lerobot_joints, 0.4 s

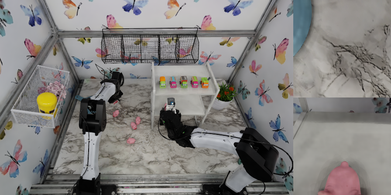R joints 51 93 51 13 44 20, 361 -52 175, 93 4 -36, 4 -100 1, 43. L joints -9 136 114 -49 -15 -49, 535 278 51, 36 23 -91, 67 -73 8, 23. Camera -126 68 872, 63 -1 -77, -1 -100 1
{"right_j1.pos": 51.3, "right_j2.pos": 93.1, "right_j3.pos": 51.4, "right_j4.pos": 13.2, "right_j5.pos": 44.1, "right_j6.pos": 20.1, "right_grip.pos": 49, "left_j1.pos": -8.7, "left_j2.pos": 135.7, "left_j3.pos": 114.0, "left_j4.pos": -48.5, "left_j5.pos": -15.4, "left_j6.pos": -49.2, "left_grip.pos": 26}

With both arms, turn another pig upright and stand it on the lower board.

{"right_j1.pos": 54.9, "right_j2.pos": 89.4, "right_j3.pos": 49.9, "right_j4.pos": 7.4, "right_j5.pos": 48.1, "right_j6.pos": 23.6, "right_grip.pos": 49, "left_j1.pos": -14.1, "left_j2.pos": 122.6, "left_j3.pos": 103.0, "left_j4.pos": -39.5, "left_j5.pos": -16.9, "left_j6.pos": -54.2, "left_grip.pos": 20}
